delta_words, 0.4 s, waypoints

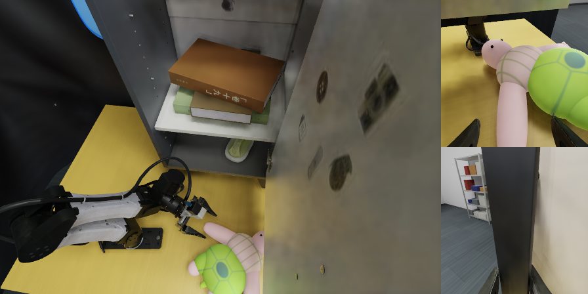R 147 346 16, -90 0 -44, -44 0 90, 28. L -52 746 191, 83 35 -43, -45 -1 -89, 71. Camera 834, -1 84 55, 100 2 0

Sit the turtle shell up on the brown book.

R down 2 near 2 tipaway 1 close 28 L right 15 down 64 near 3 ccw 1 open 1
